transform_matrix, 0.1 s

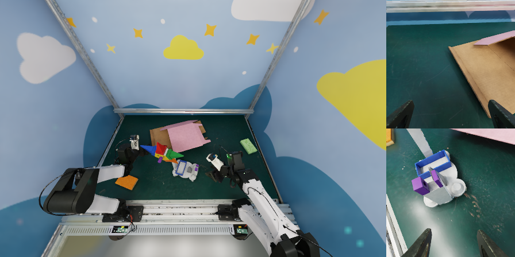R 198 -167 105, 32 65 -69, 79 -58 -18, 53. L 388 289 79, 90 -5 -44, -5 -100 2, 92. Camera -52 -56 800, 63 -2 -78, -1 -100 2
right matrix: 0.519 0.792 0.321 0.198 0.489 -0.584 0.648 -0.167 0.701 -0.179 -0.690 0.105; gripper: 0.053
left matrix: 0.441 -0.047 0.896 0.388 -0.005 -0.999 -0.050 0.289 0.898 0.017 -0.440 0.079; gripper: 0.092

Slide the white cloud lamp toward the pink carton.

right matrix: 0.314 0.906 0.285 0.200 0.536 -0.417 0.735 -0.147 0.784 -0.078 -0.616 0.116; gripper: 0.054
left matrix: 0.440 -0.047 0.897 0.388 -0.005 -0.999 -0.050 0.289 0.898 0.017 -0.440 0.079
